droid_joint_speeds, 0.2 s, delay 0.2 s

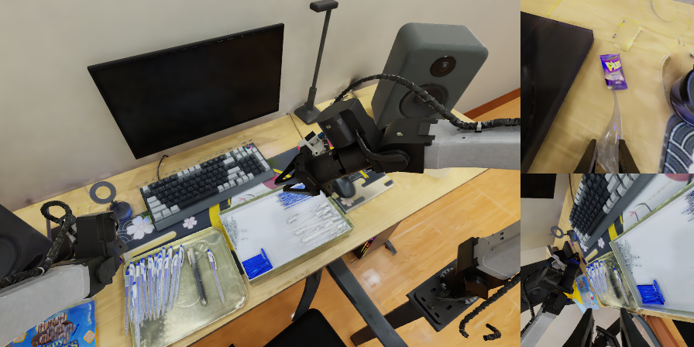R joints 33 86 63 -20 -16 77, 331 -132 191, 45 61 -66, -41 -52 -75, 27. L joints -21 124 69 4 -29 -32, 493 304 14, 69 27 -68, 37 -93 1, 21. Camera 53 77 644, 56 -30 -77, -48 -88 0

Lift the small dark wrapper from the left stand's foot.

[0.00, 0.00, 0.00, 0.00, 0.00, 0.00, 0.72, -0.04, -0.09, -0.10, 0.00, -0.01, -0.05, 0.80]
